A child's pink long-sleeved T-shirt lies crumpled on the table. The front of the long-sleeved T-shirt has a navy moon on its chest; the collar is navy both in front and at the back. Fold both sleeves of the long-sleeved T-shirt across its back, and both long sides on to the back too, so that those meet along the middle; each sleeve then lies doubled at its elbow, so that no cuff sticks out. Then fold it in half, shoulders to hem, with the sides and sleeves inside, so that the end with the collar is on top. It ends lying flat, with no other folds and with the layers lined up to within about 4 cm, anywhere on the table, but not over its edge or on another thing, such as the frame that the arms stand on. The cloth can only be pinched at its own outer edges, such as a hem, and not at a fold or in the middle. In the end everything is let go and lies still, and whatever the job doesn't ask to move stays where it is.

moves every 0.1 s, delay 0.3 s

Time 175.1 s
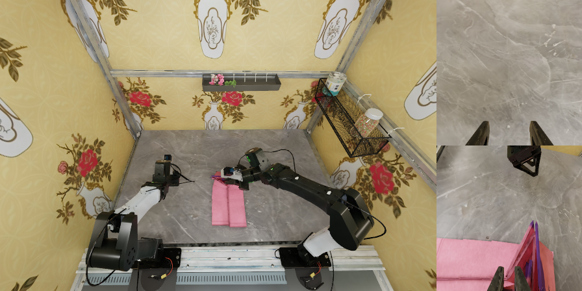C550 R502681343421561510496479598011 L436702366498572569600500502039

R494468478519498514490
R493468483520499515490
R492472485521499516490
R494481477522498515490
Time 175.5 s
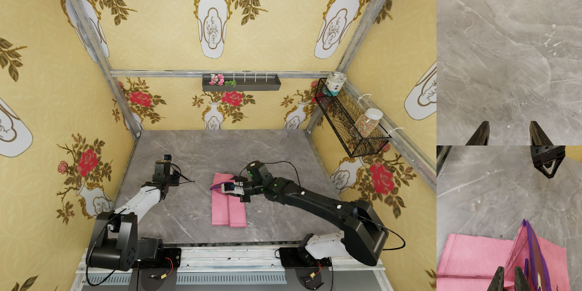C550 R503686330421560513491469595011 L436702366498572569600500502039

R492474483519498515490
R490472489519499516490
R489474491520499517490
R490483484520498517490
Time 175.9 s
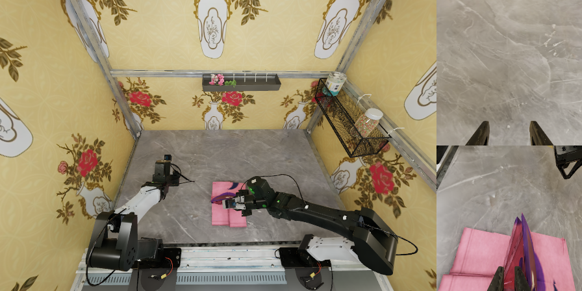C550 R505694320422561516488461591011 L436702366498572569600500502039

R489477490517498517490
R487475494511499519490
R484476494505500521490
R485488487499499520490
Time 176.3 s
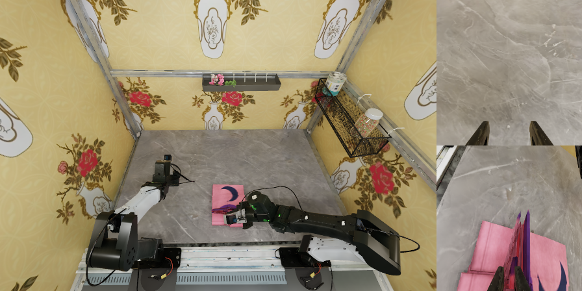C550 R506702314423561519486454587011 L436702366498572569600500502039

R485482491499499518530
R483467499502499519530
R481455505505500521523
R482456505505499520500
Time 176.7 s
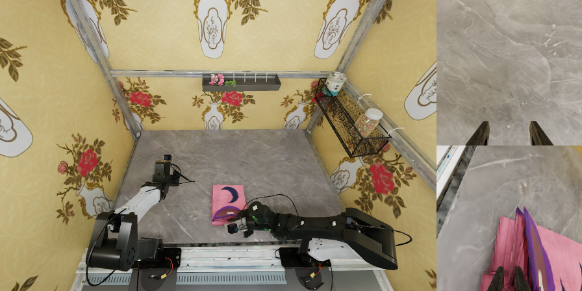C550 R507711308423561518485455588017 L436702366498572569600500502039

R484459504505499518500
R486462503504498516500
R488465502504498514500
R490471491498498512500
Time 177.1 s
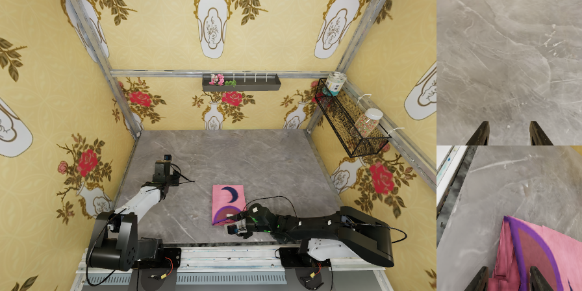C550 R505709309420557520489454588040 L436702366498572569600500502039

R493480481492499508500
R496480478484499504500
R499479480478500501500
R513480496480501499500
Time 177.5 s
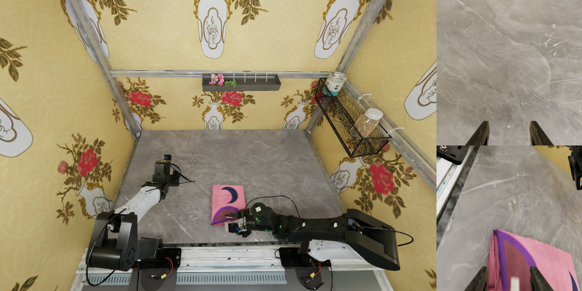C550 R503700307414547519494453588040 L436702366498572569600500502039

R524482508485502498500
R531491512489501496500
R534495512491500495500
R534493510492497496500
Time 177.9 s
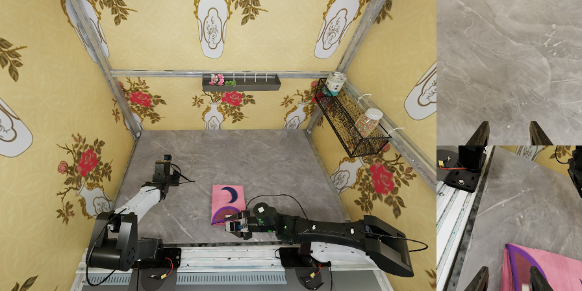C550 R505692305412546512496467594040 L436702366498572569600500502039

R531491509494496497500
R531488507495495498500
R529489505495494498500
R529489505495494499500
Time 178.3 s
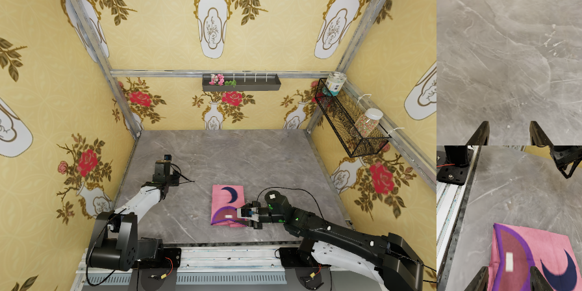C550 R516690313414549515503475597040 L436702366498572569600500502039

R518492498496493499500
R515493495497493499500
R513494496497493499500
R514492500497495500500
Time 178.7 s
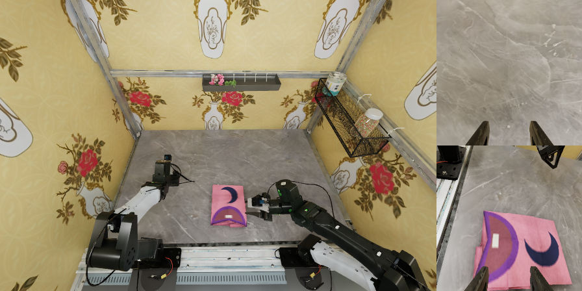C550 R525687318415550515504479598040 L436702366498572569600500502039

R512492501498496500500
R509494497498495500500
R508494497498495501500
R507493498498496501500
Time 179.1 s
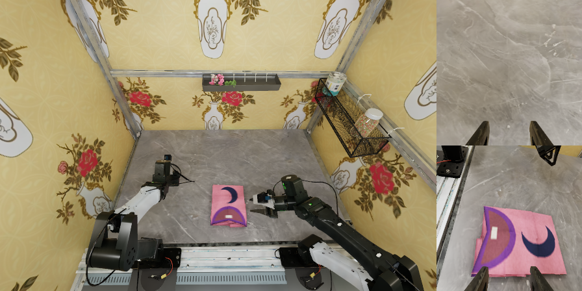C550 R530685320415551512503482598040 L436702366498572569600500502039

R507493499499497501500
R507492499499497501500
R505493499499497501500
R502494497499496501500
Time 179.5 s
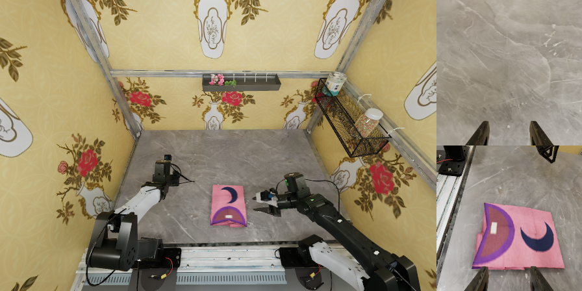C550 R532685320415551510502483599040 L436702366498572569600500502039

R500495496499496501500
R500495496499497501500
R500495497
R500495498
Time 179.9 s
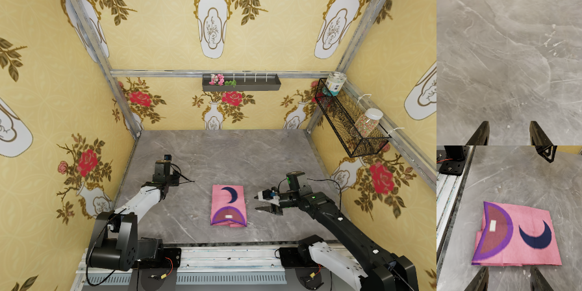C550 R534684321415552510501484599040 L436702366498572569600500502039

R500495498
R500498499
hold
hold
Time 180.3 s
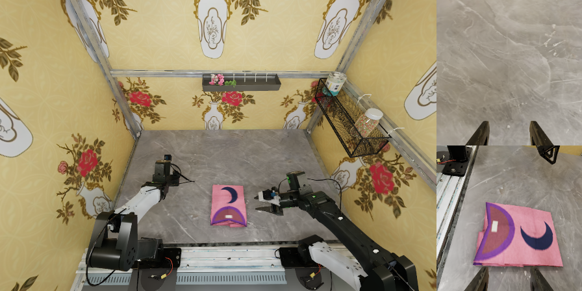C550 R534683320414551508500484599040 L436702366498572569600500502039

hold
hold
hold
hold
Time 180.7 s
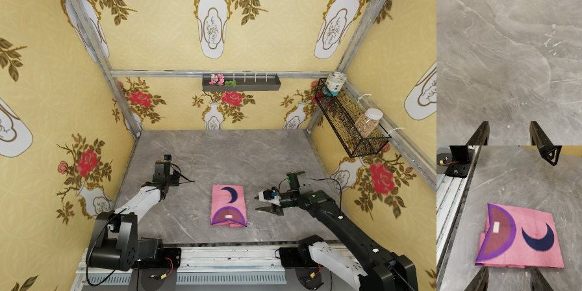C550 R534683320414551507499485599040 L436702366498572569600500502039

hold
hold
hold
hold
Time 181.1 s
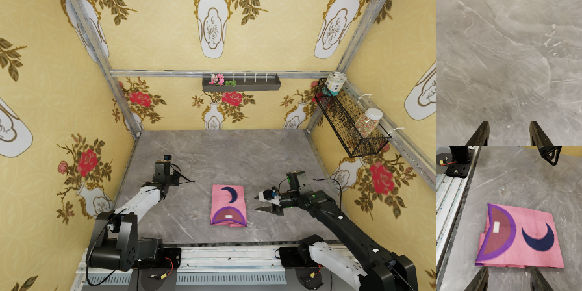C550 R534683320414551507499485599040 L436702366498572569600500502039

hold
hold
hold
hold
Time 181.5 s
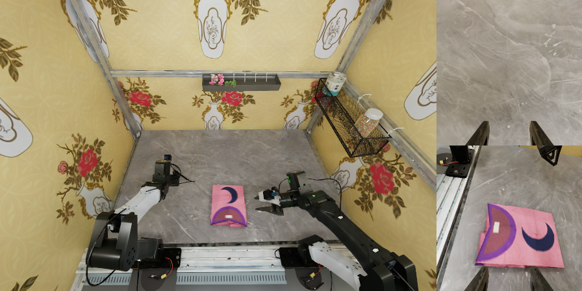C550 R534683320414551507499485599040 L436702366498572569600500502039

hold
hold
hold
hold
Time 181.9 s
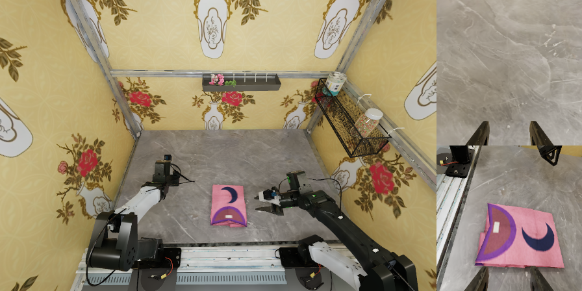C550 R534683320414551507499485599040 L436702366498572569600500502039

done
